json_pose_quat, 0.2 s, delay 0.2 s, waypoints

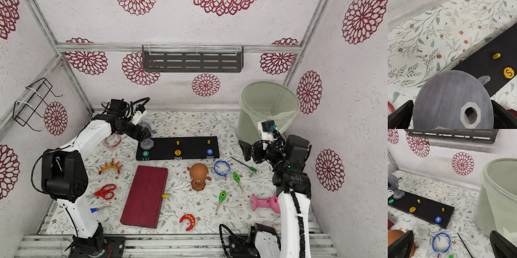R 298 -284 309, 87 37 -33, 39 -92 0, 95. L 466 185 151, 46 -37 -80, -57 -82 5, 94. Camera -134 -58 887, 64 -1 -77, -1 -100 1
{"right": {"position": [0.298, -0.284, 0.309], "rotation": [0.117, -0.798, -0.164, -0.569], "gripper": 0.095}, "left": {"position": [0.466, 0.185, 0.151], "rotation": [0.115, 0.909, -0.277, 0.290], "gripper": 0.094}}

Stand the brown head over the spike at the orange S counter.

{"right": {"position": [0.296, -0.282, 0.308], "rotation": [0.115, -0.799, -0.166, -0.567]}, "left": {"position": [0.466, 0.185, 0.152], "rotation": [0.116, 0.907, -0.276, 0.296], "gripper": 0.095}}
